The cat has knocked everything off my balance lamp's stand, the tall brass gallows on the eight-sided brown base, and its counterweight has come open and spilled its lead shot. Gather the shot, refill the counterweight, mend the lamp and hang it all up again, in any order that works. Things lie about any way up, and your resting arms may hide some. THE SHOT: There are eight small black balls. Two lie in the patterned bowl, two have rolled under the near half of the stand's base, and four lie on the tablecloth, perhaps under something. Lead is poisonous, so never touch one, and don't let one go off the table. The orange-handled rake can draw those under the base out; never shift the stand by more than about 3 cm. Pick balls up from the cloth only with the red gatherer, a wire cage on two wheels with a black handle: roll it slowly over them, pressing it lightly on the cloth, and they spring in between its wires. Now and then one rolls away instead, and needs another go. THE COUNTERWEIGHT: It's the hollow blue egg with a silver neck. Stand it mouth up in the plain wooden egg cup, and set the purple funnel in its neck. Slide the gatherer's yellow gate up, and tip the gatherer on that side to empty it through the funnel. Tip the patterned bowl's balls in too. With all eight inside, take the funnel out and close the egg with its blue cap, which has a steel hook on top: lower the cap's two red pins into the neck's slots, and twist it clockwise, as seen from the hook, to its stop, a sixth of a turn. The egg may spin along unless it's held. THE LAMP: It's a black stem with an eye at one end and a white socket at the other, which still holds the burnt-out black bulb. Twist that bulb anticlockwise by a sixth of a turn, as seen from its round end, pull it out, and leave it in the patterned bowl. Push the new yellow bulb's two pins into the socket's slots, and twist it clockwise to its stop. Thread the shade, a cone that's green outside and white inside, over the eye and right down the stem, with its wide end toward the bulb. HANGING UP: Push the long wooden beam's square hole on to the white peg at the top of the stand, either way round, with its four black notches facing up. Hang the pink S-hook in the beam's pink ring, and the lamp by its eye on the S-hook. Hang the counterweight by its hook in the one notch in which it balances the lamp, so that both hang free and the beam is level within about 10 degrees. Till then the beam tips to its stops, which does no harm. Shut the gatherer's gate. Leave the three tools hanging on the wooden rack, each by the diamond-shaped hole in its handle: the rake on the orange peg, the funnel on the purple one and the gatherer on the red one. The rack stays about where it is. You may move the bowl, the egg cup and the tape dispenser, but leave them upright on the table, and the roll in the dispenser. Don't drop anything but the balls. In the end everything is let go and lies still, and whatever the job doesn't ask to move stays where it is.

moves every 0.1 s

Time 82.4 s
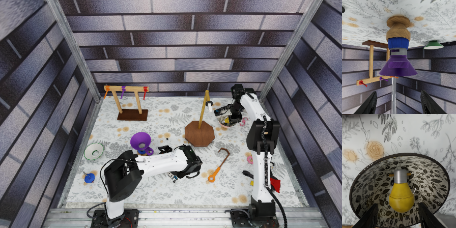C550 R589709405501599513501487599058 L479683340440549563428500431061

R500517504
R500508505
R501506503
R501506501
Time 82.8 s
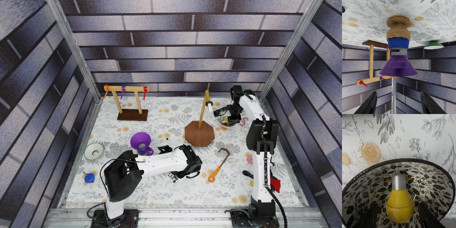C550 R589711406501599514501486599058 L479683340440549563428500431061

R501506500
R501506500
R500505500
R500503500
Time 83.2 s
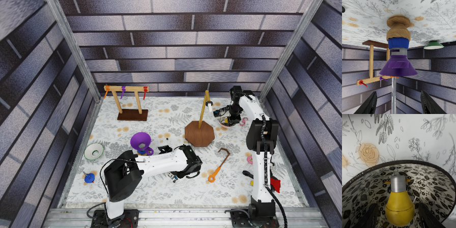C550 R589712407501599514502486599058 L479683340440549563428500431061

R501503499500501500491
R500502499500500500491
R500498501500499500460
R500494502501499500460
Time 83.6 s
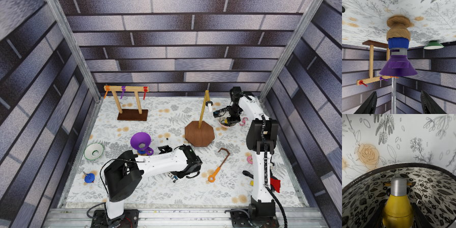C550 R589714406501599514502486599039 L479683340440549563428500431061

R500494502501499500462
R500494502501499500462
R500494502501499500462
R500494502
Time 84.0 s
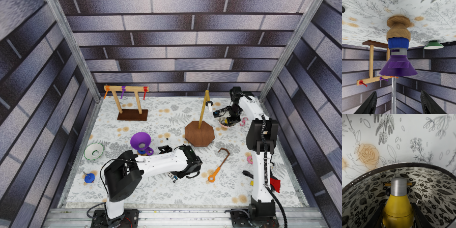C550 R589713406501599514502486599039 L479683340440549563428500431061

R500495502
R500496501
hold
hold
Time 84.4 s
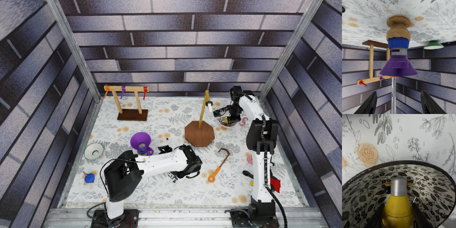C550 R589712407501599514502486599039 L479683340440549563428500431061

hold
hold
hold
R500487501
R500474501
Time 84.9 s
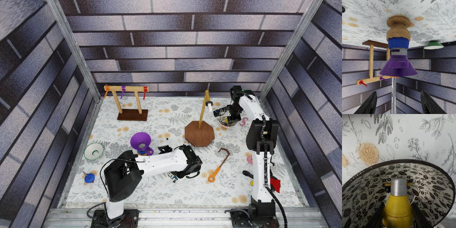C550 R589710407501599515502485599039 L479683340440549563428500431061

R500465500
R500464495
R499473485497510502490
R499482477496519503490
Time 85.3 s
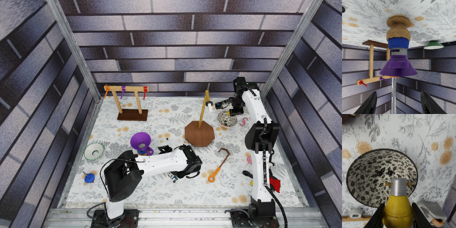C550 R589699409501598519505481598039 L479683340440549563428500431061

R500487467497529505490
R500476466502535506490
R502469468509537506490
R503469475514538505490
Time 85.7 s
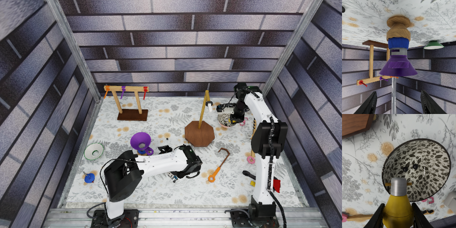C550 R589698395501599511534489593039 L479683340440549563428500431061

R505485473514538505490
R506498473513538505490
R508510472512539505490
R509515473513540505490
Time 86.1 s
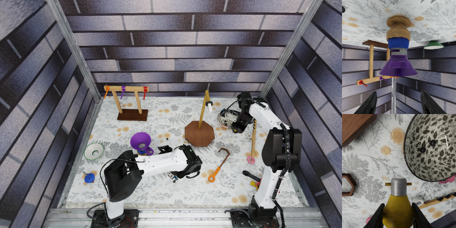C550 R590701380502599513564488576039 L479683340440549563428500431061

R510519477514541505490
R510522481515542504490
R509520493516538504490
R509517502515535503490
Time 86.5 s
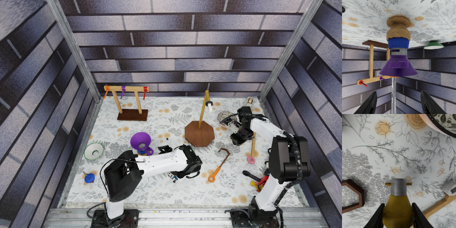C550 R591712368505599516587488548039 L479683340440549563428500431061

R507515511514525502490
R506516514513517501490
R505514513510510500490
R504514511508506500490
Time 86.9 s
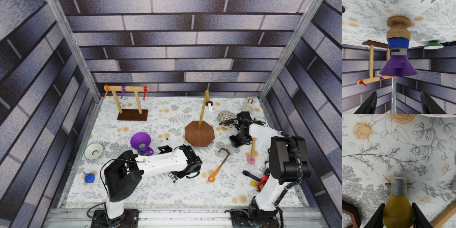C550 R592717369506597522593487534039 L479683340440549563428500431061

R504509509506505499490
R504507506505504499490
R504504503503503499517
R504503502503503499517
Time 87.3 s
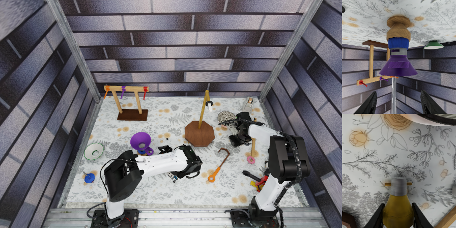C550 R592718371506597525594486532046 L479683340440549563428500431061

R504503501502503499516
R504503500502503499500
R504503499
R503502500
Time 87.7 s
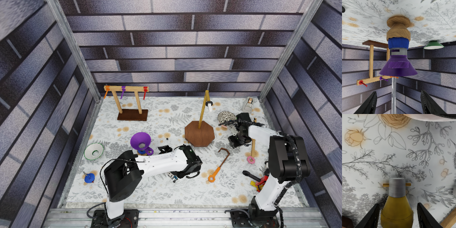C550 R592719371507596525594485531054 L479683340440549563428500431061

R502500501
R502499501
R502499501
hold
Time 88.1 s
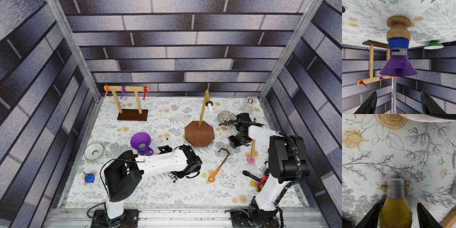C550 R593719371507596526594485530054 L479683340440549563428500431061

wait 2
R500487496
R499475492499501499500
R498465490500501500500
R495457493502501502500
R497453506506507509500
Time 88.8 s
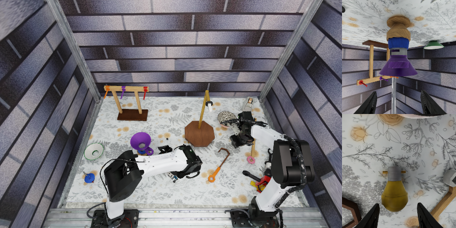C550 R593712369508596526595485528054 L479683340440549563428500431061

R500454515509513516500
R506457529510520522493
R508458538511522526493
R508460549514522528487
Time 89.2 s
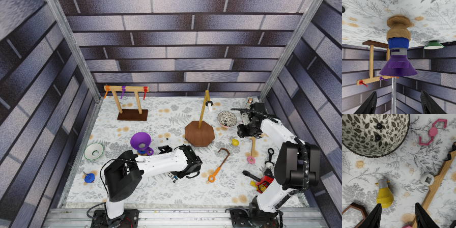C550 R599699378499593537600499506046 L479683340440549563428500431061

R506468555515521529491
R503483548513519528491
R499489544513517526495
R495497534511512521500
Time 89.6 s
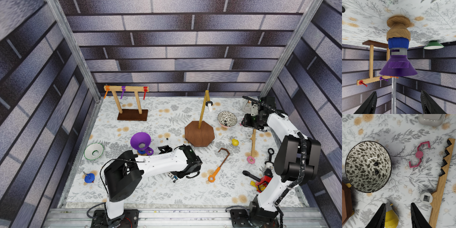C550 R603696390488587548596522484036 L479683340440549563428500431061

R493501528510508515500
R490505523507503510500
R488511517504500506500
R489510512502498504500
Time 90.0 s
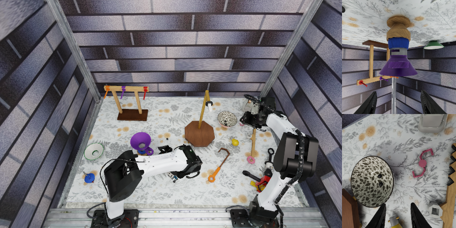C550 R603698395485583554593531479036 L479683340440549563428500431061

R489506508501498503500
R490502506502497503500
R491500506502497503500
R491500505502497503500
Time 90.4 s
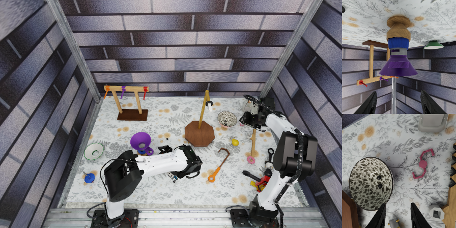C550 R603699396484583554592531479036 L479683340440549563428500431061

R490501504501497502500
R492501504501497502500
R494501503
R495500502
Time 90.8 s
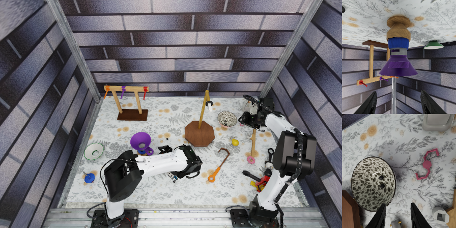C550 R602700396482582554592533480036 L479683340440549563428500431061

R497498502
R499497501
R500498501
R501498501
R501498501
R501498501
R501498501
R501498501
R501498501
R501498501
R501498501
R501498501
R501498501
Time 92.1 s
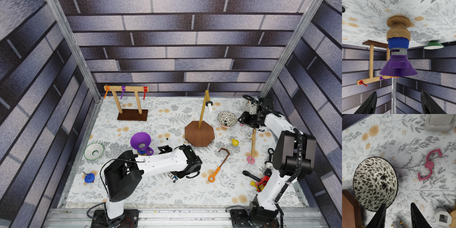C550 R601699397481582554592534481036 L479683340440549563428500431061

hold
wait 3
R499508506501501499500
R497516514
R495524521502502499500
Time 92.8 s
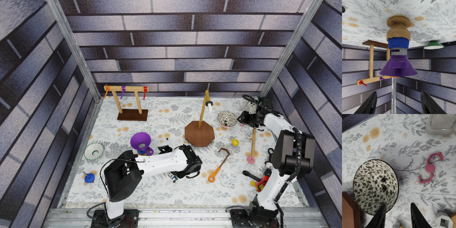C550 R601701399481581555593534482036 L479683340440549563428500431061

R493530524
R494525521
R496518518501502500500
R499508512
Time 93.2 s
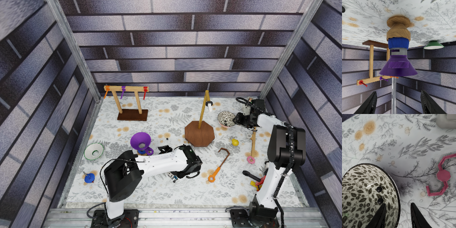C550 R598710404481582554593533482036 L479683340440549563428500431061

R501503508
R501502504501502500490
R501502503501502500490
R501503503500502500485
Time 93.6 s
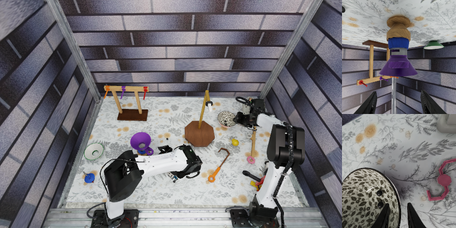C550 R598710405481581556593534483024 L479683340440549563428500431061

R500503502500502500490
R500505499499501500478
R499506497499501500483
R499505496499500500495
